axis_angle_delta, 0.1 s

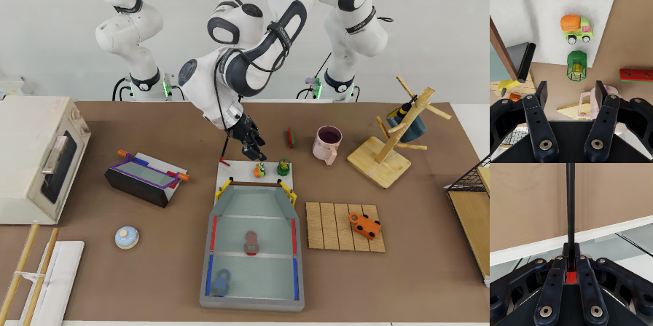R 120 -6 32, 2 -9 -100, -21 -97 9, 9. L 478 58 128, 5 57 -82, -100 -2 -7, 60. Camera 1060 -9 886, -58 1 -82, 1 100 1

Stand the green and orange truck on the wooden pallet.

right rotation: 0.65 -0.56 0.51 0.1; gripper: 0.0
left position: 0.1 -3.8 -5.5; rotation: 0.76 0.65 0.01 5.9; gripper: 6.0
